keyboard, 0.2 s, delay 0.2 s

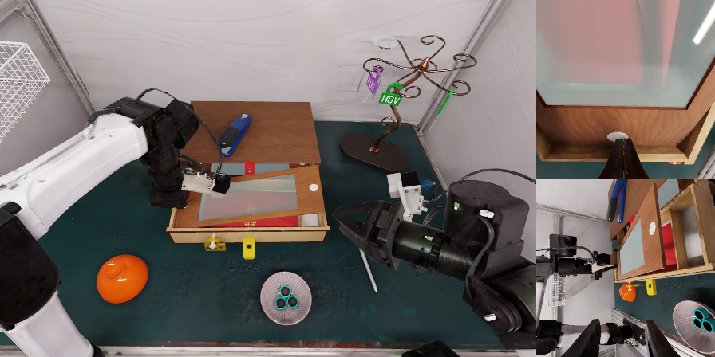R 140 415 230, -73 42 54, 46 88 -6, 39. L -178 541 339, 0 100 1, 3 1 -100, 0. Camera 688, 3 79 61, 100 -3 0

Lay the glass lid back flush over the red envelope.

R> a36 f15 q1 l14 L> r6 w2
